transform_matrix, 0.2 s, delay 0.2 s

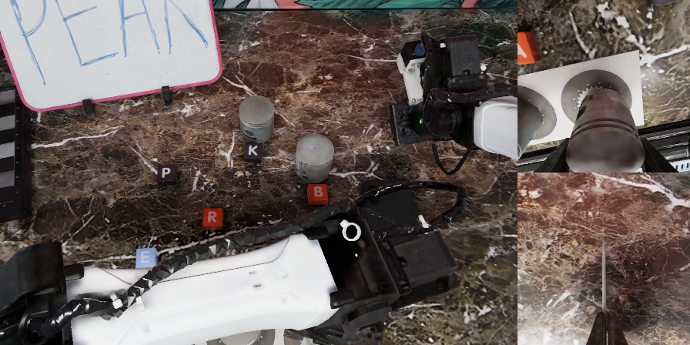R 471 -222 34, 54 13 -83, 23 -97 -1, 2. L 126 -76 82, 0 -4 -100, -23 -97 4, 59. Camera 5 0 713, 48 2 -88, 1 -100 -2
right matrix: 0.809 0.226 0.543 0.471 0.183 -0.974 0.133 -0.222 0.559 -0.008 -0.829 0.034; gripper: 0.002
left matrix: 0.973 -0.230 0.002 0.126 -0.230 -0.973 -0.037 -0.076 0.011 0.035 -0.999 0.082; gripper: 0.059

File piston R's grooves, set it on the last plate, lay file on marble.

right matrix: 0.808 0.213 0.549 0.476 0.175 -0.977 0.121 -0.220 0.562 -0.001 -0.827 0.019; gripper: 0.000
left matrix: 0.976 -0.219 -0.013 0.126 -0.219 -0.976 0.017 -0.068 -0.016 -0.013 -1.000 0.064; gripper: 0.019
